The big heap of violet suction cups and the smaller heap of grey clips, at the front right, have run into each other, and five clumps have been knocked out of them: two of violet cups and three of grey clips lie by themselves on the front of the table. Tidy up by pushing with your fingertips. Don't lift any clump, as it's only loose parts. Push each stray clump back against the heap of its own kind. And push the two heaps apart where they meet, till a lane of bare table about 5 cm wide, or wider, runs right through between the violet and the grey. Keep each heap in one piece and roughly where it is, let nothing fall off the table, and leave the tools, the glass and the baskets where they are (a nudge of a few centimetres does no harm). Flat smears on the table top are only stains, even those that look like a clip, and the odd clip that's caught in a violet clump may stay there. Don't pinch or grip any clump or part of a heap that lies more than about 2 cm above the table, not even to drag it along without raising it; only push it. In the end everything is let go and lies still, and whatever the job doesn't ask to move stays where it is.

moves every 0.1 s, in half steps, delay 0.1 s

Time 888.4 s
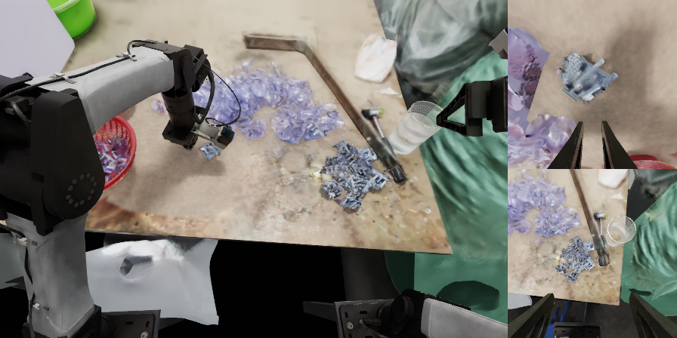C562 R589575310497589546600501505091 L465638334494600501473500404025

L506522501500510502500
L507514504500506502500
L507512504
L507512504
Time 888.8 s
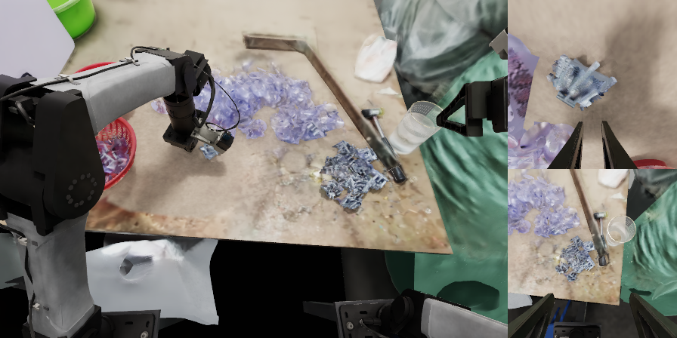C562 R589575310497589546600501505091 L465638334493600501471499404025

L507512504
L507512504
L505510503
L503504505
L501498504
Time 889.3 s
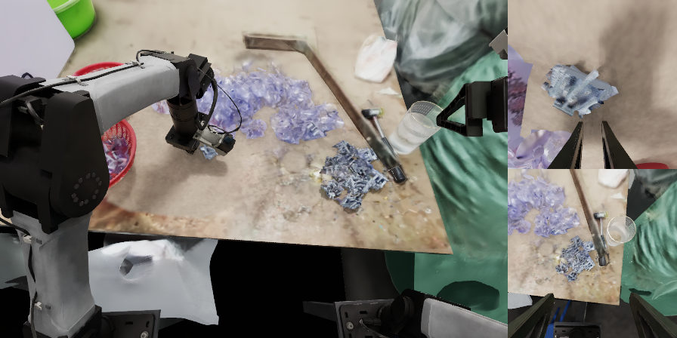C562 R589575310497589546600501505091 L465641333493600500470498405025

L501496504
L501496504
L501496504
L501496504
L501496504
L501496504
L501496504
L502496502
L500498502
hold
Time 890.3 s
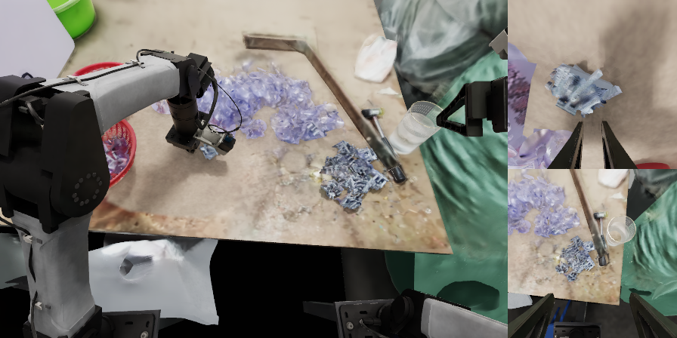C562 R589575310497589546600501505091 L466640334493600501470499405024

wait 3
L511500506500504500500
L524500513500508500500
L538502504498508500500
L545504489498506502500
L554504474
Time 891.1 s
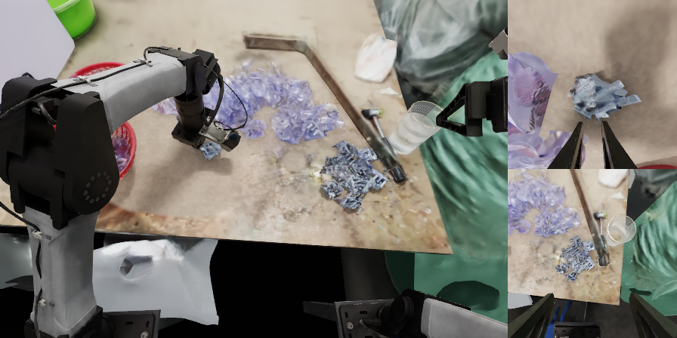C562 R589575310497589545600501505091 L471640336493600504466501406024

L559502471
L570502468
L577502465496494499500
L581502462496488499500
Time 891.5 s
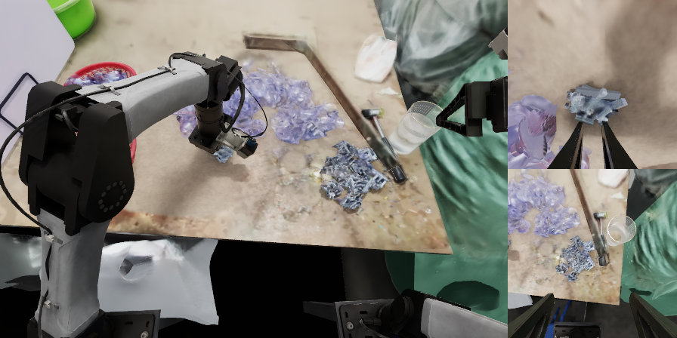C562 R589575310497589545600501505091 L483640332493600504463501407024

L581502462496484499500
L581504464498480500500
L581504464498478500500
L581504464496478501500
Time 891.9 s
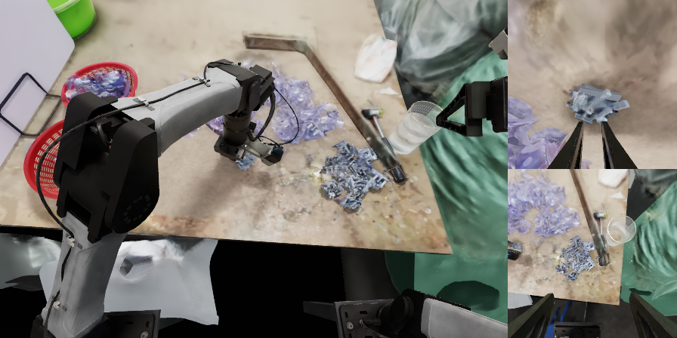C562 R589575310497589545600501505091 L497640327493600504466501406024

L583504466496476499500
L584504470498476500500
L584504470498476500500
L585504473501478496500
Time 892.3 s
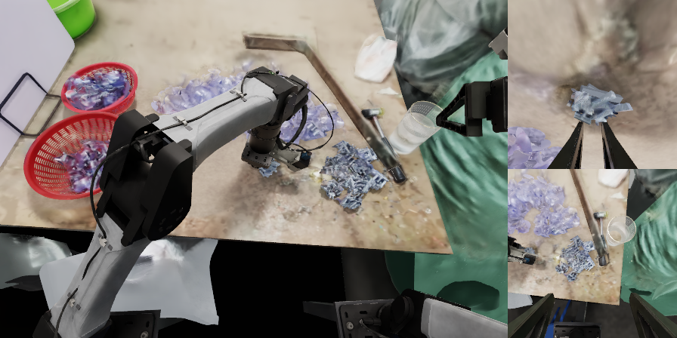C562 R589575310497589545600501505091 L512640322492600503473500404024

L585504473503478495500
L585502475504478489500
L584502477507480485500
L578500477508484483500
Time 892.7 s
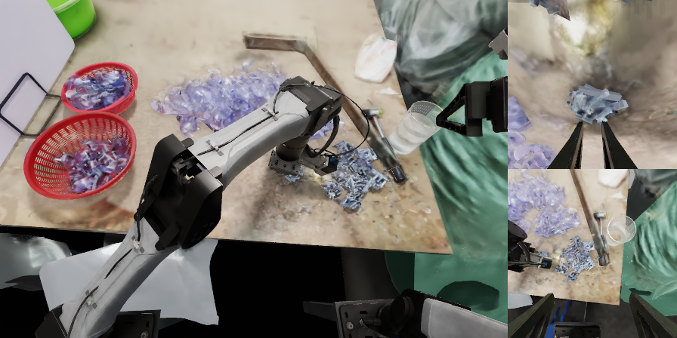C562 R589575310497589545600501505091 L527639319496600507479506402024

L576502479508486481500
L563502482508490483500
L548504483503492486500
L528506485497492493500
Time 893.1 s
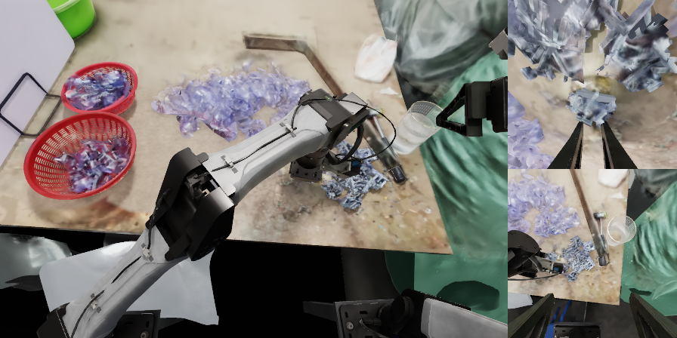C562 R589575310497589545600501505091 L538639317505599515483515403024

L517506489496494497500
L495494493487496493500
L475482495476498487500
L455440491476494489500
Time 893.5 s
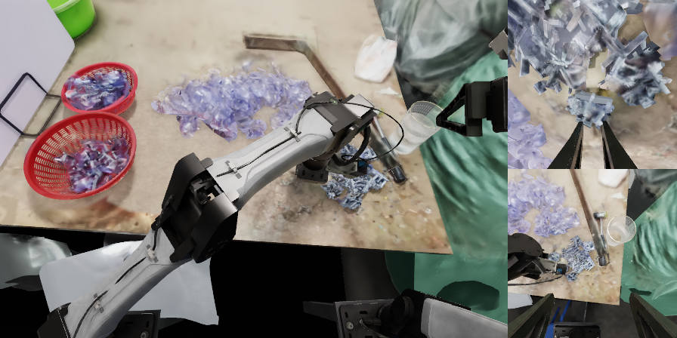C562 R589575310497589545600501505091 L540639317508599513485514402024

L435400491477488491500
L412374490484468490508
L405356495491450486508
R489520514496514499491 L384360488496434481512
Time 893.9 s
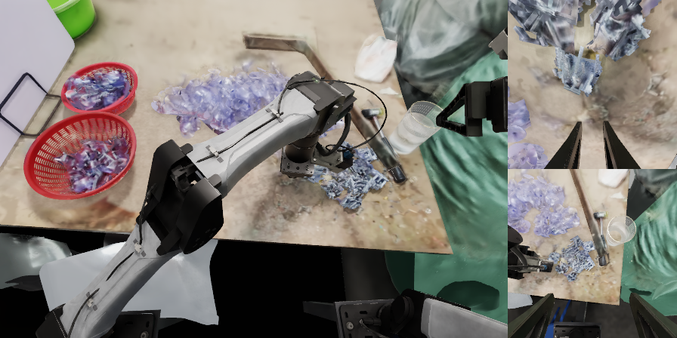C562 R589575310497589545600501505091 L526628315505600501496501400032

R478542528490526500491 L375384484499424477509
R459576549481546502479 L368408475500418480512
R451608559473564505483 L368418469500418480509
R448622565470576506475 L370420467502416480512
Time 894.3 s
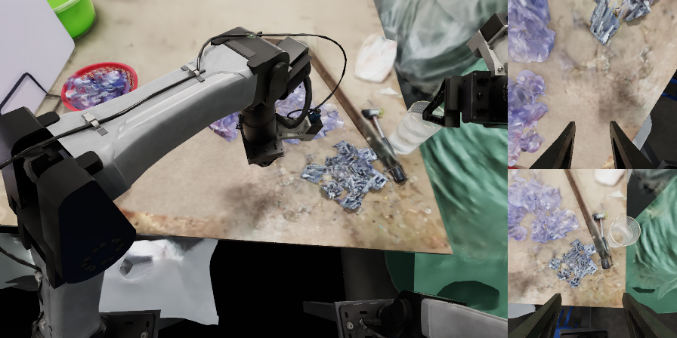C562 R580586319503593538599501489063 L503611313514599509538503407050

R452622564470586506483 L368420469504416478509
R453616562474588507476 L369420471508416479512
R450606571480588508483 L367424470510416482509
R447592579488588510475 L369426471511418484512
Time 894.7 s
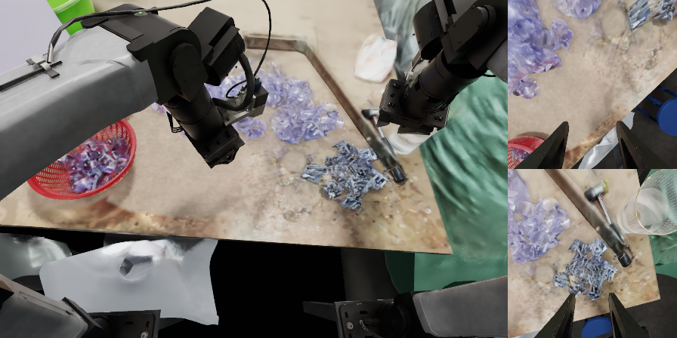C562 R573605328510598517590498456034 L485599309517597519568502427064

R443590580489588512482 L365432472511418486508
R442598572491582514481 L363436472512418490512
R442606564490576516489 L360440467512416492509
R454606544495558513491 L360442465511418494512
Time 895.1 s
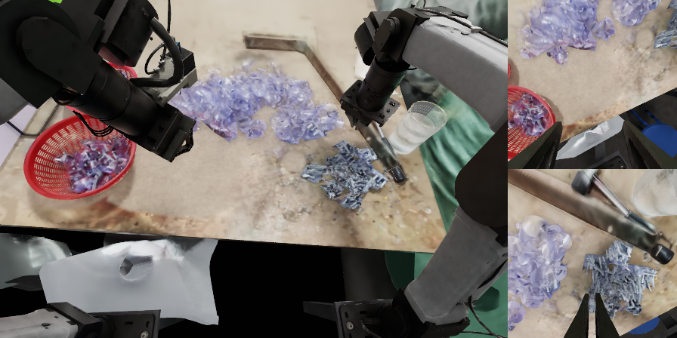C562 R565625341510599504563497422001 L462585307513593535594501465082

R463604529500540510500 L360442465513418497509
R474580509498522508500 L382452469511430498508
R482570488495512505500 L403458474511440498505
R485552483493506503500 L440468484508460500500
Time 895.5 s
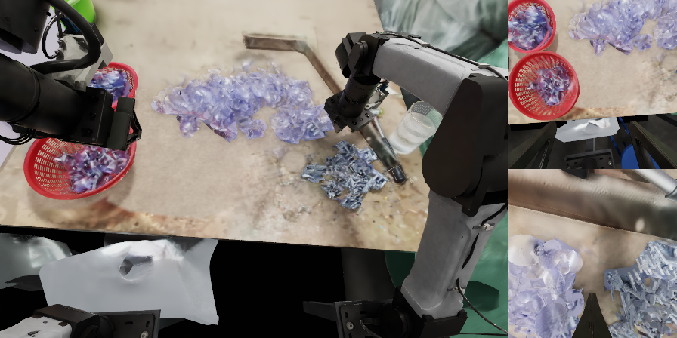C562 R562635346507600506553501415000 L446579304501591541600501495092

R487536483492502500500 L466476487508476500500
R487524485494500501500 L480482490508486500500
R486522487 L482484488506490499500
R488520487 L484486489506492499500
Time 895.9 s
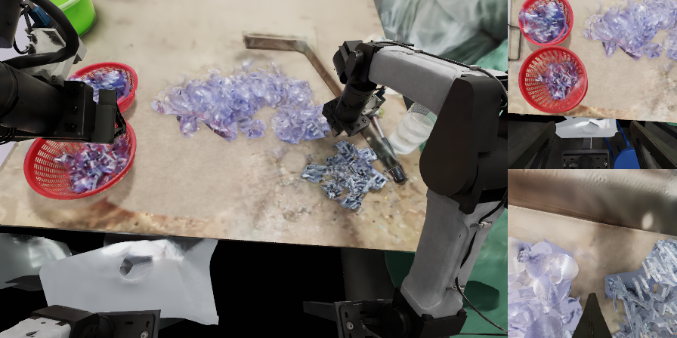C562 R562637345507600505552500415000 L443578303498591542600501502092

R486518487 L486486489506492499500
R488516487 L490488490504494501500
R494512491 L493496493
R497508495 L495502497
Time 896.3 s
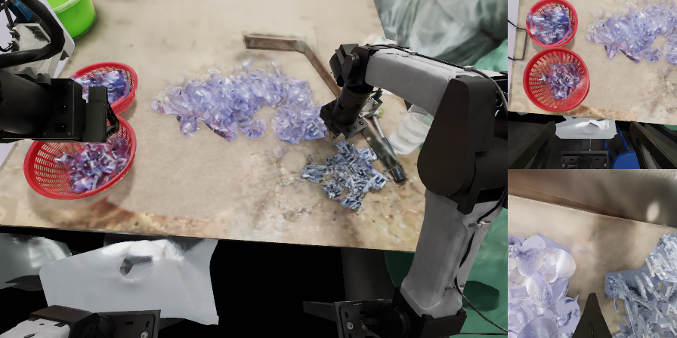C562 R561639344506600503552499415000 L442576302497590545600501505092

L496504499
L498504498
hold
hold
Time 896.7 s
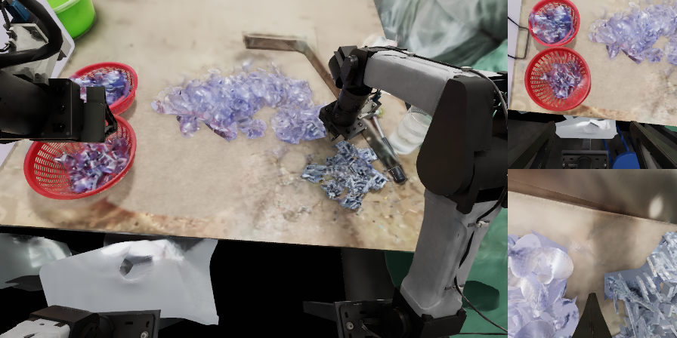C562 R561640344506600503552499415000 L441576302497590544600501506092

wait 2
R504500499500484500500
R509500496500468500500
R509498496500470500540
R509490498500480500540
R507492497502488500540
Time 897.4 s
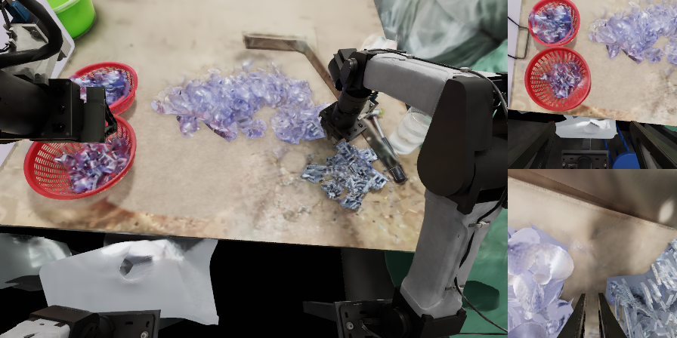C562 R561641343507600502561498421039 L441576302497590544600501506092

R506492499502494500540
R506492499502496502537
R504492501502496502517
R500492500
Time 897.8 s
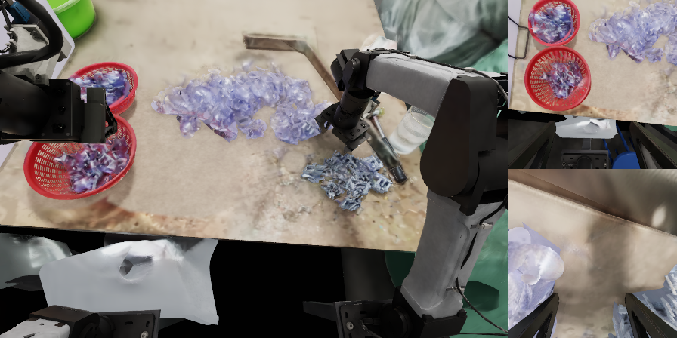C562 R563640342507600502562497422084 L441576302497590544600501506092

R498492500
R498494500
R498494498
R500492498
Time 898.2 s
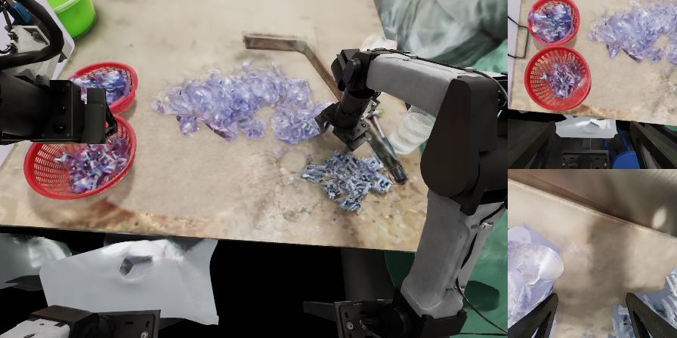C562 R563640343507600503563497422084 L441576302497590544600501506092

R501492496
R499490496502498502495
R499486496502500502495
R494460491
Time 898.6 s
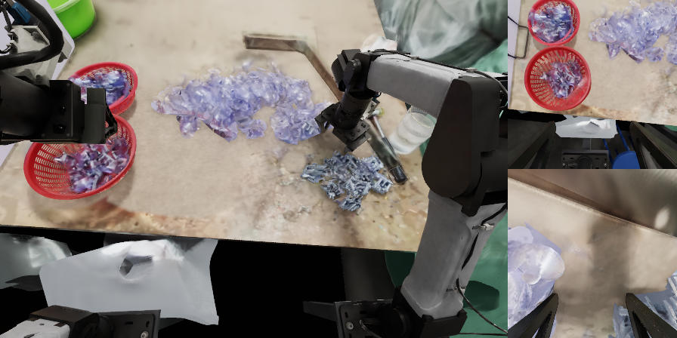C562 R562641343506600503563499422080 L441576302497590544600501506092

R490434488
R496390479507490497500
R501352484518480493500
R527328477529460488500
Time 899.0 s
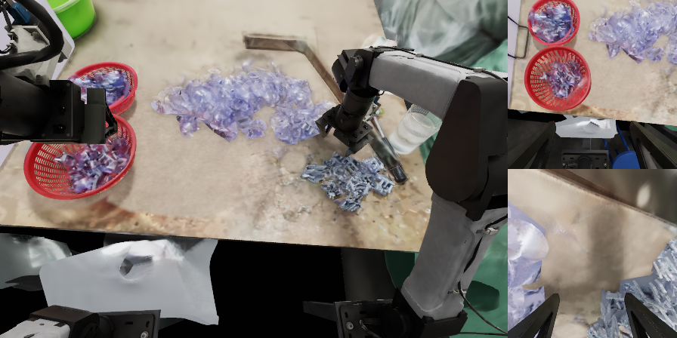C562 R561633336505600498566495425080 L441576302497590544600501506092

R552326464536444483500
R575340442535434479506
R588358428530430474506
R595368424528428473506
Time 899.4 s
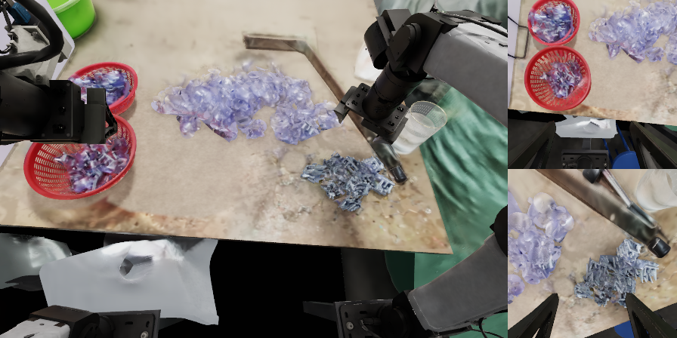C562 R568607328506598519585505447085 L441576302497590544600501506092

R594370421528426475500
R588372422529424479505
R577376424530422484500
R554400438525430489500
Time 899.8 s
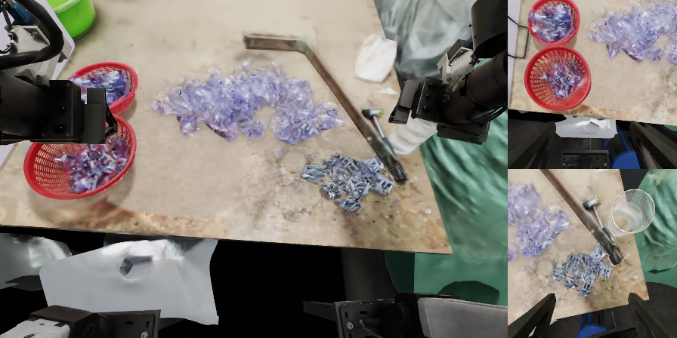C562 R586585313505592538598502481090 L441576302497590544600501506092

R536416452522438492500
R514438480517456495500
R501452494515470495500
R494464501511484496500
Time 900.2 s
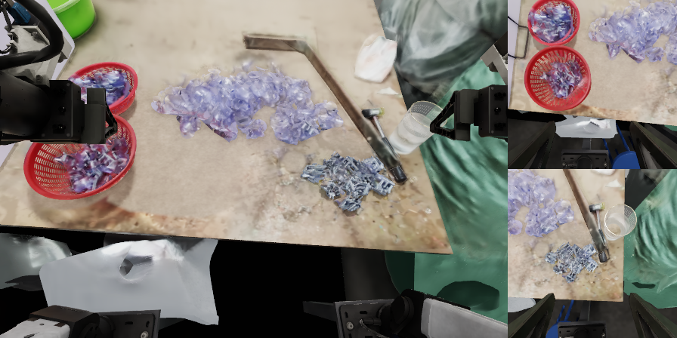C562 R589580310498591542600502502090 L441576302497590544600501506092

R498466498509492498500
R502468498509498498500
R502468498509500498500
R504476499509502498500
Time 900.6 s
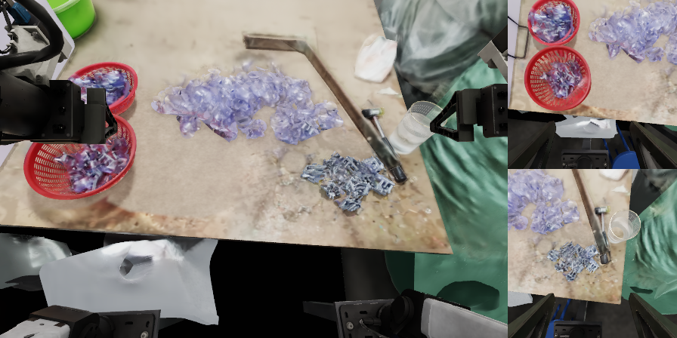C562 R588577310497590544600501506090 L441576302497590544600501506092

R503484496
R502490498
R502496500
hold
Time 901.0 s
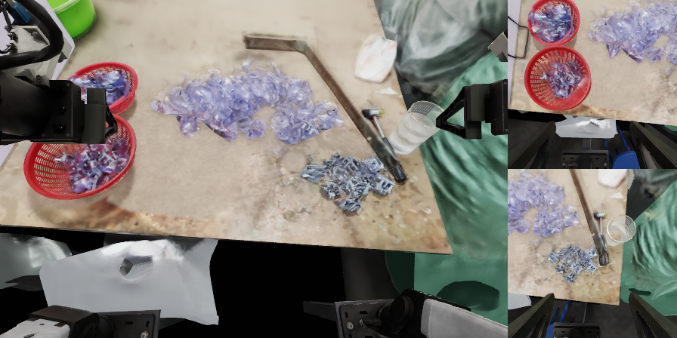C562 R589576309497589546600500505090 L441576302497590544600501506092

hold
hold
hold
hold
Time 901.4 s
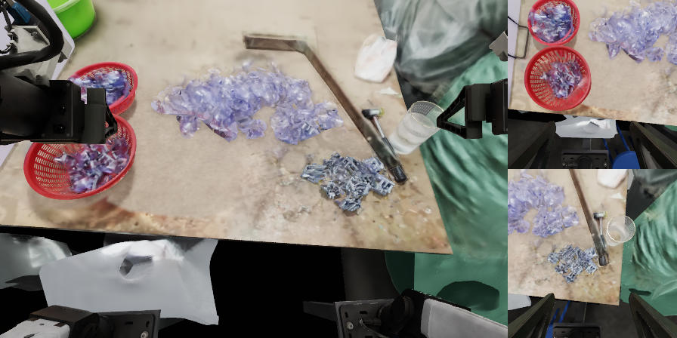C562 R589576309497589546600500505090 L441576302497590544600501506092

hold
hold
hold
hold
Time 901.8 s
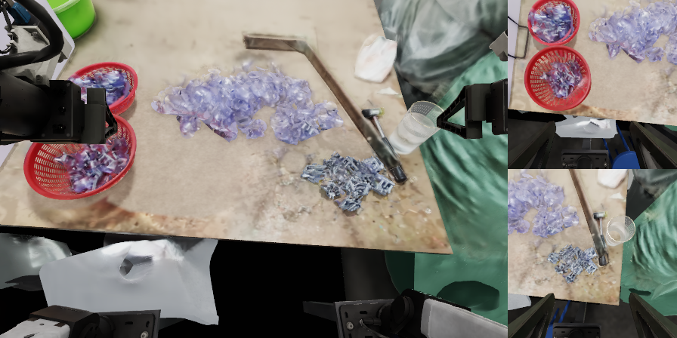C562 R589576309497589546600500505090 L441576302497590544600501506092

hold
hold
hold
hold
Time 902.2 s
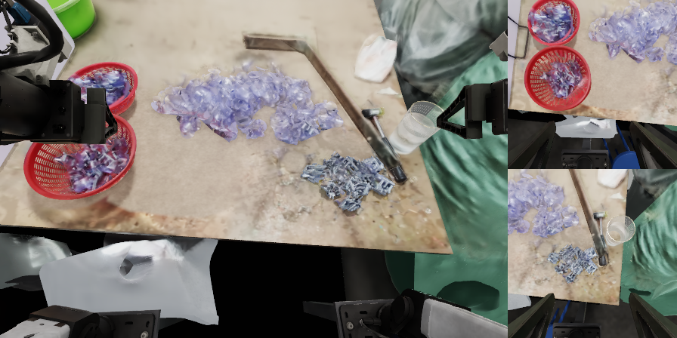C562 R589576309497589546600500505090 L441576302497590544600501506092

done
